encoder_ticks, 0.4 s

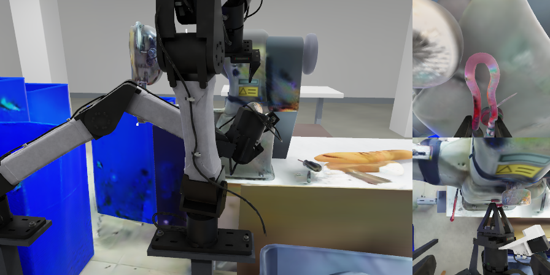R joints -13 76 100 -84 -5 -12, 276 -273 317, 48 -1 -88, 1 -100 2, 92. L joints -73 151 121 10 -71 28, 336 -312 136, 99 -3 -10, -9 -68 -73, 21. Camera -513 -294 391, 95 10 -29, 11 -99 0
1899,2917,3180,1088,1991,1909,92,1221,3762,3425,2163,1244,2361,21

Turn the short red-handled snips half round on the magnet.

1899,2917,3180,1088,1991,1909,92,1226,3757,3417,2167,1245,2365,10
